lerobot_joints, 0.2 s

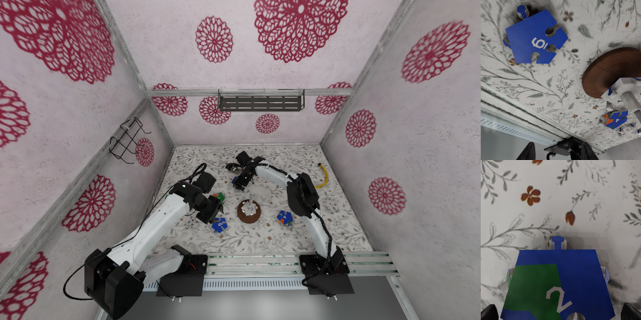R joints 38 137 115 -49 -9 -21, 405 56 37, 16 32 -93, 88 -47 -1, 93. L joints -26 70 57 -69 23 -85, 164 152 150, -4 -40 -92, 84 -51 19, 36. Camera -56 59 799, 64 0 -77, 0 -100 0
{"right_j1.pos": 38.3, "right_j2.pos": 137.0, "right_j3.pos": 115.4, "right_j4.pos": -49.0, "right_j5.pos": -9.3, "right_j6.pos": -21.4, "right_grip.pos": 99, "left_j1.pos": -26.2, "left_j2.pos": 70.2, "left_j3.pos": 57.4, "left_j4.pos": -69.0, "left_j5.pos": 22.6, "left_j6.pos": -85.0, "left_grip.pos": 38}

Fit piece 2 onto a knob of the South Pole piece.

{"right_j1.pos": 38.3, "right_j2.pos": 137.0, "right_j3.pos": 115.4, "right_j4.pos": -49.0, "right_j5.pos": -9.3, "right_j6.pos": -21.4, "right_grip.pos": 96, "left_j1.pos": -26.2, "left_j2.pos": 70.2, "left_j3.pos": 57.4, "left_j4.pos": -69.0, "left_j5.pos": 22.6, "left_j6.pos": -85.0, "left_grip.pos": 39}
